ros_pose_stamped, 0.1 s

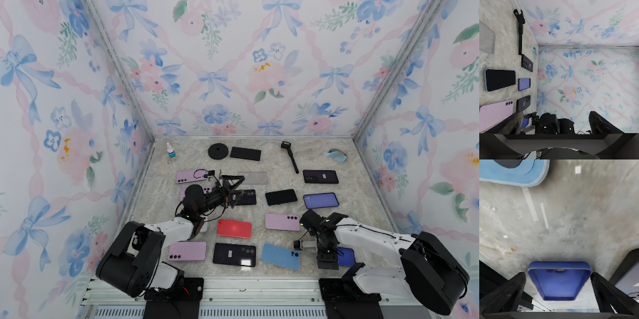R 119 -251 14, -3 -23 -97, 99 -13 0, 91. L 302 72 211, 50 -87 0, 0 0 100, 91. Camera -117 75 885, 63 0 -78, 0 -100 0
right_pose: {position: {x: 0.1195, y: -0.2514, z: 0.0140}, orientation: {x: 0.746, y: 0.656, z: -0.088, w: 0.079}}
right_gripper: {position: 0.0910}
left_pose: {position: {x: 0.3015, y: 0.0717, z: 0.2110}, orientation: {x: 0.682, y: 0.183, z: 0.182, w: 0.684}}
left_gripper: {position: 0.0913}

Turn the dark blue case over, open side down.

right_gripper: {position: 0.0917}
left_pose: {position: {x: 0.3015, y: 0.0717, z: 0.2109}, orientation: {x: 0.682, y: 0.184, z: 0.181, w: 0.684}}
left_gripper: {position: 0.0922}
